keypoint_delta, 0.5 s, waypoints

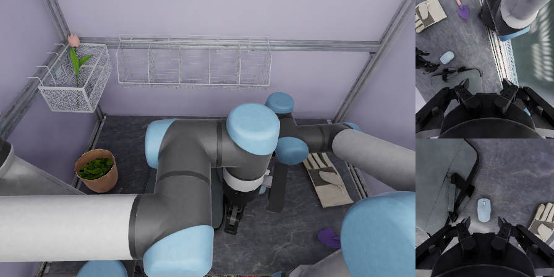R 208 731 505, 0 100 0, 91 0 41, 68. L 79 542 241, 2 100 0, -28 1 -96, 85. Camera 862, 2 77 64, 100 -3 0

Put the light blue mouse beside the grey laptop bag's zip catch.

R500503499496500496505500500
